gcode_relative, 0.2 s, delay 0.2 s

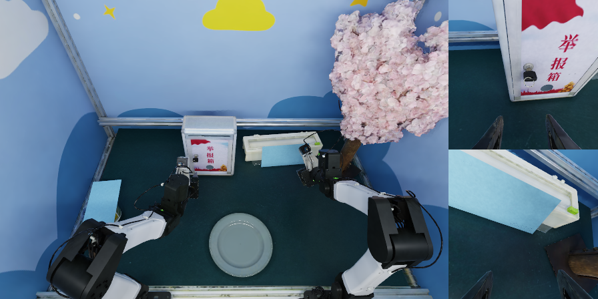R 447 -295 104, 76 -2 -64, 29 -88 37, 68. L 385 169 146, 92 -11 -37, -11 -99 2, 47. Camera -125 56 895, 64 -2 -76, -1 -100 1

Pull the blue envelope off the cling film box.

T1 G91 G1 X15.0 Y9.6 Z4.8 A-4.6 B2.8 C6.1 S56.3
T2 G91 G1 X3.0 Y-1.1 Z-0.1 A0.1 B-0.1 C0.2 S45.5
